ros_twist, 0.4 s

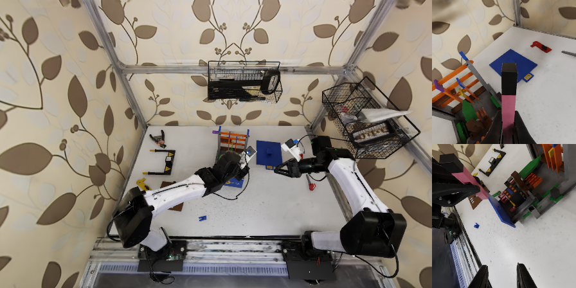R 269 -185 231, 19 80 -56, 62 -55 -57, 28. L 308 -49 237, 67 -60 -44, -73 -65 -22, 10. Camera -127 70 889, 63 1 -78, 1 -100 -1

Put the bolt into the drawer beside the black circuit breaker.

right_twist: {linear: {x: -0.003, y: 0.001, z: 0.001}, angular: {x: 0.01, y: 0.00, z: 0.01}}
right_gripper: {position: 0.029}
left_twist: {linear: {x: -0.003, y: 0.009, z: 0.018}, angular: {x: 0.53, y: -0.35, z: -0.34}}
left_gripper: {position: 0.000}
